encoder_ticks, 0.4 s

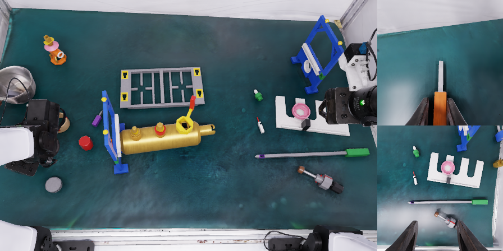R joints -3 71 75 -70 -1 -5, 271 -318 226, 41 0 -91, -1 -100 0, 52. L joints 1 92 33 -20 -45 -73, 242 430 16, 12 70 -70, 98 -18 -1, 21. Camera -14 21 724, 44 -5 -90, -2 -100 5
2016,2857,2902,1248,2036,1992,52,2065,3099,2425,1826,1541,1218,21

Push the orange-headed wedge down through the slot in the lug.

2016,2857,2902,1248,2036,1992,53,2066,3099,2425,1826,1549,1222,11
